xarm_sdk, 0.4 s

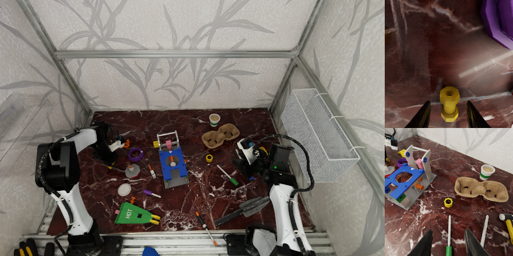R 284 -257 199, 66 56 -50, 64 -77 0, 42. L 360 334 26, -1 0 -100, -50 -87 0, 45. Camera -121 -72 892, 63 0 -78, -1 -100 0
right.set_servo_cartesian([283.6, -257.3, 199.2, 179.6, -59.9, 40.4])
right.set_gripper_position(384)
left.set_servo_cartesian([360.3, 333.9, 25.9, 179.9, 0.4, -30.0])
left.set_gripper_position(411)

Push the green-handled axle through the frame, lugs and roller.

right.set_servo_cartesian([283.7, -257.3, 199.0, 179.7, -59.8, 40.3])
right.set_gripper_position(378)
left.set_servo_cartesian([356.9, 332.8, 20.5, 180.2, 0.3, -30.1])
left.set_gripper_position(415)
